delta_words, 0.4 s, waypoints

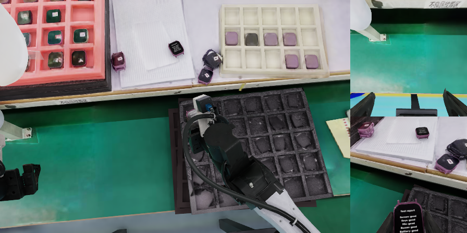R 54 672 205, -36 54 76, 92 5 39, 39. L -374 633 62, -5 89 46, 99 0 10, 92. Camera 949, 0 95 30, 100 0 0

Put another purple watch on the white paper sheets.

R left 107 up 65 away 88 tipaway 4 ccw 12 tipright 1 close 11 L right 0
